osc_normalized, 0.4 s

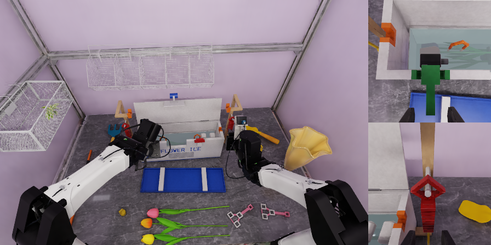R 439 -222 179, 95 1 -30, 1 -100 0, 30. L 376 134 165, 58 0 -82, 2 -100 1, 37. Camera -62 11 809, 67 -3 -74, -5 -100 -1

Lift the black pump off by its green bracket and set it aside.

[0.000, 0.000, 0.000, 0.000, 0.000, 0.000, 0.34, 0.040, 0.008, -0.055, 0.000, 0.000, 0.000, 0.21]
